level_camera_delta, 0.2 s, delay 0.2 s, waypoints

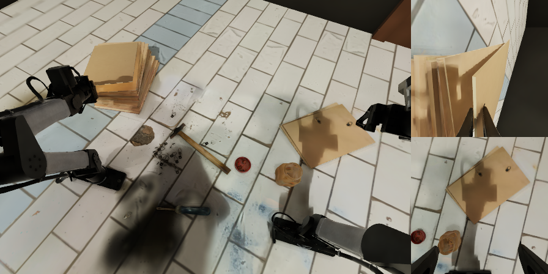R 456 415 253, 12 89 45, 96 0 -27, 92. L -454 595 551, -14 53 84, -8 -85 53, 9. Camera 721, 1 88 47, 100 -2 0

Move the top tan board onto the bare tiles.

R500500500 L500457503524500504491
